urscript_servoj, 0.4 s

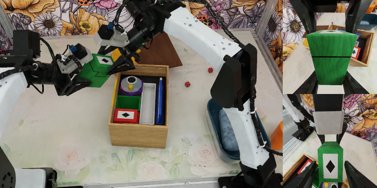R joints 39 125 131 -65 -50 -63, 307 115 269, -24 80 -55, 91 38 15, 69. L joints -1 69 59 -45 43 57, 287 182 233, 40 -70 -59, -91 -38 -17, 48. Camera -240 47 813, 61 -4 -79, -6 -100 0
servoj([0.6844, 2.1824, 2.2913, -1.1426, -0.8806, -1.1054]) # right
rq_move(65) # right
servoj([-0.0257, 1.1979, 1.0360, -0.7916, 0.7533, 0.9908]) # left
rq_move(122) # left

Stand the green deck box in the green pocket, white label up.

servoj([0.6999, 2.1560, 2.2674, -1.1075, -0.8453, -1.0851]) # right
rq_move(62) # right
servoj([-0.0258, 1.1979, 1.0360, -0.7943, 0.7528, 0.9908]) # left
rq_move(241) # left
